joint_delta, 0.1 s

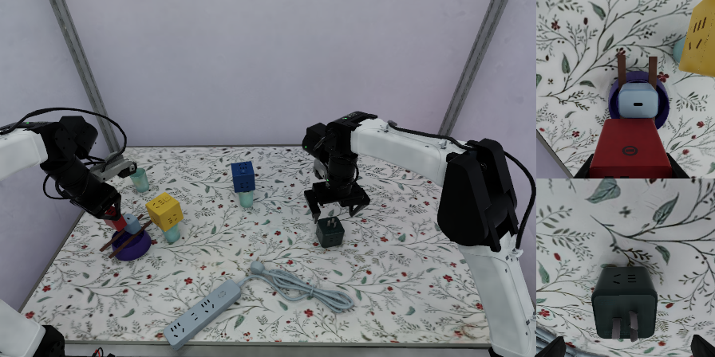R joints 37 129 118 -79 -1 23, 348 -138 91, 0 0 -100, 23 -97 0, 93. L joints 0 88 73 -62 4 29, 316 391 134, 21 -7 -97, -48 -88 -4, 48. Camera -162 1 650, 76 3 -65, 2 -100 -2

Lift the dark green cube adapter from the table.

R500500500500500500501 L498505490477504493485
